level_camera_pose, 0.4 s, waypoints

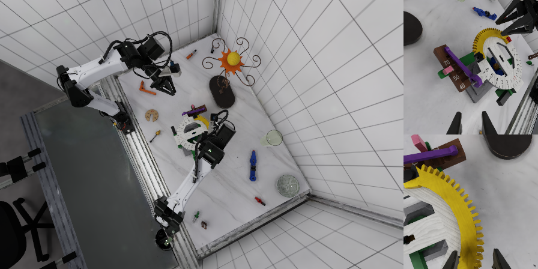R 45 792 141, -3 88 48, 100 4 -1, 36. L -139 735 331, 61 61 -51, -23 -48 -85, 21. Camera 976, 0 98 17, 100 0 0
R511698285497588548600504499036 L465684333561561449477452415021

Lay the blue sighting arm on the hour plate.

R522694278500588547588522459050 L465684333561561449477452415020
